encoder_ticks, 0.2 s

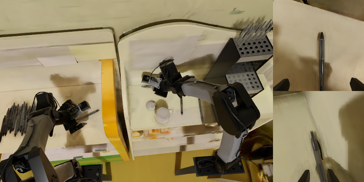R joints 28 112 66 -10 -10 -44, 398 -66 22, 40 41 -82, 90 -34 27, 27. L joints 16 76 39 -37 30 80, 256 302 52, 34 -41 -85, -89 -42 -16, 91. Camera -37 50 876, 44 -2 -90, -7 -100 -1
2361,3321,2800,1934,1934,1548,27,2230,2916,2491,1623,2388,2955,91

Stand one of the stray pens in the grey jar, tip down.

2358,3334,2809,1938,1932,1546,26,2230,2916,2491,1623,2388,2954,92
